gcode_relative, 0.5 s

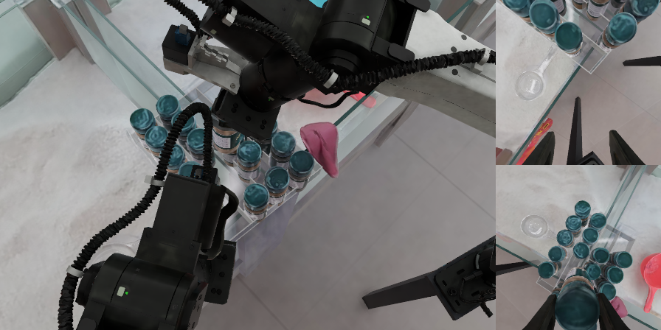R 353 3 258, 36 35 -87, 69 -72 -1, 39. L 212 117 186, 24 -18 -96, -61 -79 0, 51. Camera 101 103 771, 31 -16 -94, -47 -88 0

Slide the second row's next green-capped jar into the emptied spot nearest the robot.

T1 G91 G1 X1.6 Y17.0 Z-3.3 A-0.2 B-0.1 C0.0 S28.3
T2 G91 G1 X-3.8 Y7.4 Z0.5 A0.0 B0.0 C0.0 S51.9
